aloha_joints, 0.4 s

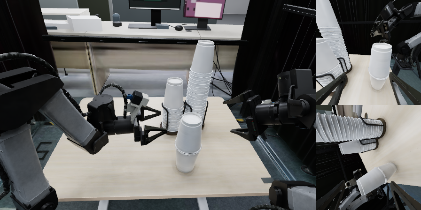R joints -3 43 38 -38 -39 67, 231 -216 213, 61 60 -53, -45 -29 -84, 92. L joints -32 95 27 67 49 1, 247 3 183, 15 -99 -2, -99 -15 0, 92. Camera -236 35 571, 83 -4 -56, -4 -100 2
[-0.566, 1.663, 0.465, 1.161, 0.858, 0.022, 0.99, -0.049, 0.745, 0.668, -0.664, -0.676, 1.165, 0.99]

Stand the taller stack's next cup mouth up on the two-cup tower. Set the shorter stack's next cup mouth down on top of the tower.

[-0.609, 1.678, 0.559, 1.110, 0.411, -0.014, 1.00, 0.068, 0.735, 0.577, -0.289, -0.422, 1.045, 1.00]
